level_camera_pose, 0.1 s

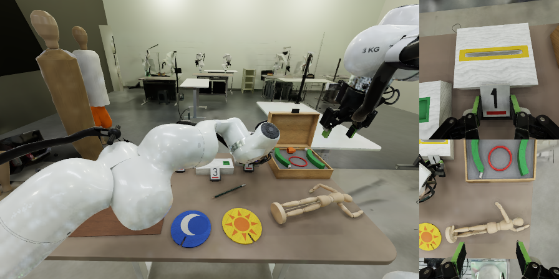R 435 250 512, 0 98 18, 100 0 1, 76. L 211 520 719, 1 82 57, 100 0 -3, 43. Camera 555, 1 46 89, 100 -1 0
R609563378500598518600500501076 L553630430501582557600500497043

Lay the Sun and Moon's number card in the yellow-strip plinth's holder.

R609563379500598518600499501073 L553630430501582557600500497009
